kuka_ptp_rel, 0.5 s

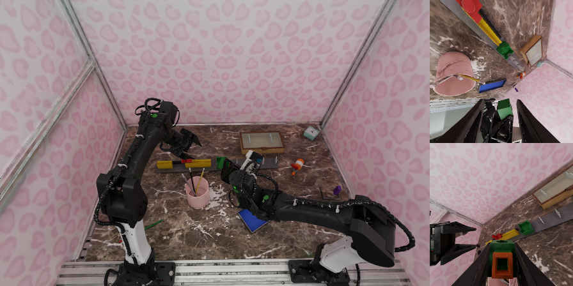R joints 59 88 53 14 43 61, 322 -1 226, 94 22 -27, -4 -71 -70, 38. L joints -11 108 107 -72 33 -64, 384 133 227, 13 -58 -80, 70 -52 49, 54. Camera -117 58 883, 63 0 -77, -1 -100 -1

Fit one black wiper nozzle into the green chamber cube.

R: PTP_REL {A1 -0.13, A2 -0.02, A3 -0.19, A4 0.00, A5 -0.19, A6 -0.03}
R: GRIP(23.6)
L: PTP_REL {A1 12.07, A2 8.18, A3 3.50, A4 -0.98, A5 -13.25, A6 29.26}
L: GRIP(42.6)
